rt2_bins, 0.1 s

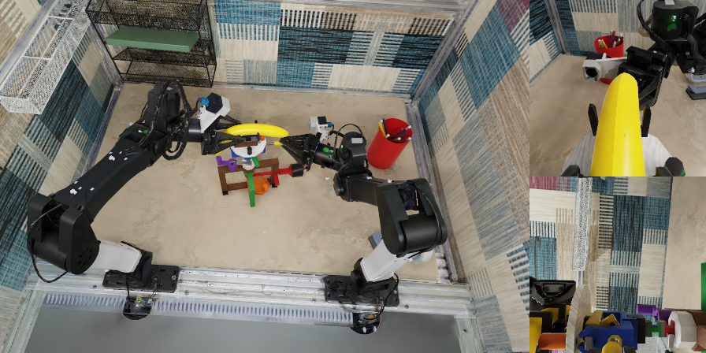R 338 -69 221, 32 95 0, 4 -1 -100, 12. L 304 55 300, 22 -94 -26, -97 -22 -2, 43. Camera -184 -28 946, 49 1 -87, 6 -100 2

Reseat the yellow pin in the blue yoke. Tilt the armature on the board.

0 128 128 128 128 128 128 255 128 128 128 128 128 128 255
